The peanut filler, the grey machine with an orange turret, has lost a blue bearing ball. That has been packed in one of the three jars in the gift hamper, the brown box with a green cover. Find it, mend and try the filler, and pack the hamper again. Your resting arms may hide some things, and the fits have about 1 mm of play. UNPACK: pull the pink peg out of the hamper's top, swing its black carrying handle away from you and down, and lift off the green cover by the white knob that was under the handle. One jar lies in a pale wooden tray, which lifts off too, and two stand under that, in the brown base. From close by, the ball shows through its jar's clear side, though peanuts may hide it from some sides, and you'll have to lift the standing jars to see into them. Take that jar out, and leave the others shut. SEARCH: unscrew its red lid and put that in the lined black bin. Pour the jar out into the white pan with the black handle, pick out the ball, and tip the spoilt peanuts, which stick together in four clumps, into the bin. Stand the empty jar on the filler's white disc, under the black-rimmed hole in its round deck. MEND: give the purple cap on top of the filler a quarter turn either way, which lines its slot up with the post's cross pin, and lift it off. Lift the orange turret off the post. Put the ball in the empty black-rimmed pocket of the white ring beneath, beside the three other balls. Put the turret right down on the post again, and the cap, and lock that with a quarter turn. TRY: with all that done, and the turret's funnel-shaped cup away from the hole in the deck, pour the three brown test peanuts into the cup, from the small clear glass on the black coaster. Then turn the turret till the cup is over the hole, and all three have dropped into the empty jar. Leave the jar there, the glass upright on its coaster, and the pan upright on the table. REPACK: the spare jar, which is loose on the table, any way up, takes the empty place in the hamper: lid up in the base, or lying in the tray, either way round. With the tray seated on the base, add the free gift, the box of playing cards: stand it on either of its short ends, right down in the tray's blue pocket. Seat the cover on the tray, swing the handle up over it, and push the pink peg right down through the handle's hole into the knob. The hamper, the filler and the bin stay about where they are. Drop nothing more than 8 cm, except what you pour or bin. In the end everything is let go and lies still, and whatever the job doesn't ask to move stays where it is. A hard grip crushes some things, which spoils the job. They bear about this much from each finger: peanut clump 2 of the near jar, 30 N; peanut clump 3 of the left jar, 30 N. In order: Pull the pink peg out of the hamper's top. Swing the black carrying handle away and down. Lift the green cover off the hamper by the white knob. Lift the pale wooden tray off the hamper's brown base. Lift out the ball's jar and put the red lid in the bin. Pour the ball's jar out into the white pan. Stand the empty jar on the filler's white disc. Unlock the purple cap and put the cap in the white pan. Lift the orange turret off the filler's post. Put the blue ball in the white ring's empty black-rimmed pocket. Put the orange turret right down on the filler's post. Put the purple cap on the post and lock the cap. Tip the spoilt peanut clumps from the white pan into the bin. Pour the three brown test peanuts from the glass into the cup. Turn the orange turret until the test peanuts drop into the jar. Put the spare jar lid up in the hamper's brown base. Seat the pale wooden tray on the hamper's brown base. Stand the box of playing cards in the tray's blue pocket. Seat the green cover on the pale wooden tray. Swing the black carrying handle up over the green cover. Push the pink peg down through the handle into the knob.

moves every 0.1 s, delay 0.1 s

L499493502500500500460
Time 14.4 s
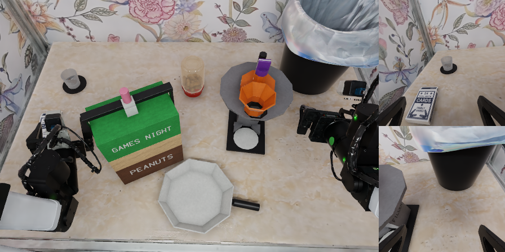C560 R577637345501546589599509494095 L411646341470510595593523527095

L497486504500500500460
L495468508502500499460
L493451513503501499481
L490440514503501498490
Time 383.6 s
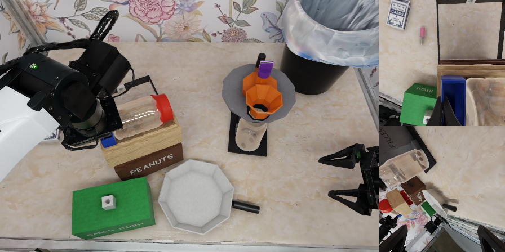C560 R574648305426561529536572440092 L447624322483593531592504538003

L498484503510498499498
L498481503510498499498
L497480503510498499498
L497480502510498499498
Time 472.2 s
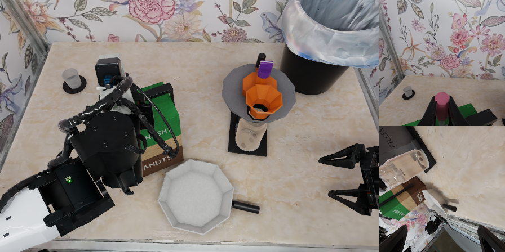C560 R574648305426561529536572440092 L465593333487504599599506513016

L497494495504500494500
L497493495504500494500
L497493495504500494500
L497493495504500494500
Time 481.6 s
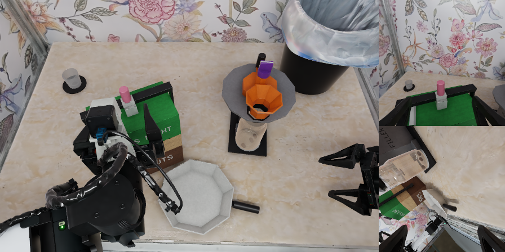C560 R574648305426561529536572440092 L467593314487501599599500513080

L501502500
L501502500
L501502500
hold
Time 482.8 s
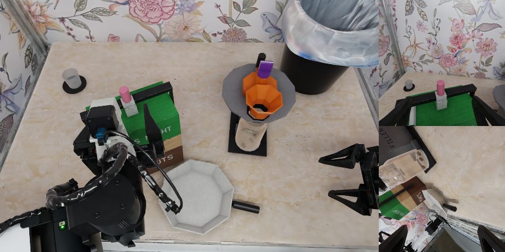C560 R574648305426561529536572440092 L467593314487501599599500513080

done
